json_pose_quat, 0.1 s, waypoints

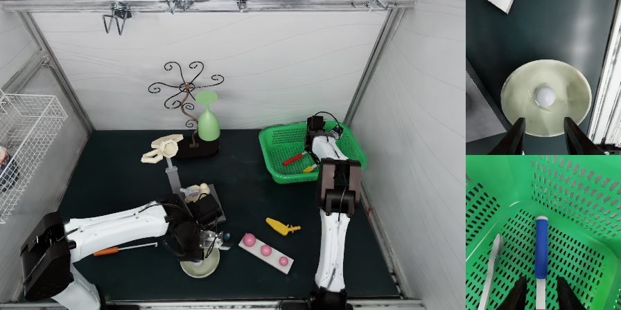R 563 -440 52, 39 -50 -77, -78 -62 1, 35. L 156 40 95, 0 -10 -99, -100 -1 0, 46. Camera -140 -65 878, 65 0 -76, -1 -100 0
{"right": {"position": [0.563, -0.440, 0.052], "rotation": [0.149, 0.848, -0.408, 0.304], "gripper": 0.035}, "left": {"position": [0.156, 0.040, 0.095], "rotation": [0.037, 0.710, -0.703, 0.034], "gripper": 0.046}}

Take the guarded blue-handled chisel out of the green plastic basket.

{"right": {"position": [0.563, -0.439, 0.048], "rotation": [0.149, 0.849, -0.407, 0.301], "gripper": 0.034}, "left": {"position": [0.156, 0.039, 0.095], "rotation": [0.038, 0.710, -0.703, 0.034]}}
